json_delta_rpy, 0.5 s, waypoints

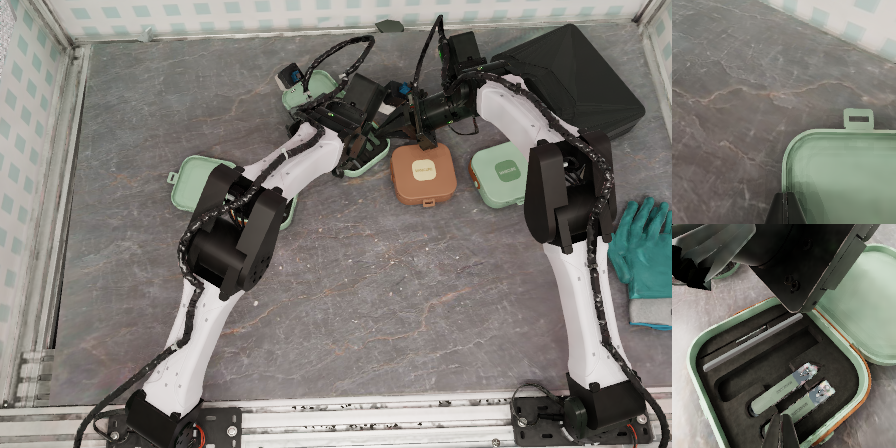R 491 -35 31, -4 85 -52, 100 7 3, 0. L 536 120 36, 66 51 -55, 62 -79 1, 2. Camera -20 47 880, 37 1 -93, -3 -100 -2

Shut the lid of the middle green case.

{"right": {"position": {"x": -0.4, "y": -2.8, "z": -12.3}, "rotation": {"roll": -3.2, "pitch": 0.9, "yaw": -0.9}}, "left": {"position": {"x": -1.5, "y": 0.8, "z": 5.4}, "rotation": {"roll": 0.8, "pitch": -0.5, "yaw": 0.6}, "grip": 0.26}}
